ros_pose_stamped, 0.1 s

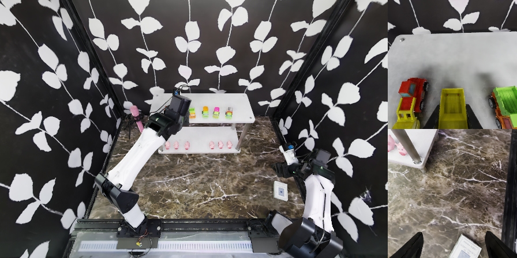R 252 -373 180, 62 17 -77, 27 -96 0, 76. L 412 125 370, 83 1 -56, 1 -100 0, 26. Camera -110 60 906, 63 -1 -78, 0 -100 1
right_pose: {position: {x: 0.2515, y: -0.3730, z: 0.1798}, orientation: {x: -0.932, y: -0.127, z: -0.337, w: 0.047}}
right_gripper: {position: 0.0757}
left_pose: {position: {x: 0.4121, y: 0.1250, z: 0.3696}, orientation: {x: -0.882, y: -0.005, z: -0.471, w: 0.004}}
left_gripper: {position: 0.0261}

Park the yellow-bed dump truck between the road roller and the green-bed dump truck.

right_pose: {position: {x: 0.2516, y: -0.3729, z: 0.1798}, orientation: {x: -0.932, y: -0.127, z: -0.338, w: 0.048}}
right_gripper: {position: 0.0769}
left_pose: {position: {x: 0.4121, y: 0.1230, z: 0.3707}, orientation: {x: -0.880, y: -0.005, z: -0.475, w: 0.003}}
left_gripper: {position: 0.0496}
